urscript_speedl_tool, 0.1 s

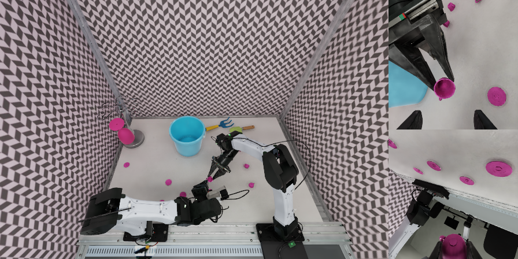R 70 766 326, -60 57 -56, 80 42 -44, 25. L 49 743 267, 34 51 79, 39 69 -61, 51. Camera 887, -2 77 64, 100 2 0

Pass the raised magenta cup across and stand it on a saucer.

speedl(in_tool([0.000, 0.000, 0.000, 0.00, 0.00, 0.00]), a=5) # right
rq_move(203) # right
speedl(in_tool([0.000, 0.021, 0.022, -0.02, 0.08, 0.08]), a=5) # left
rq_move(114) # left
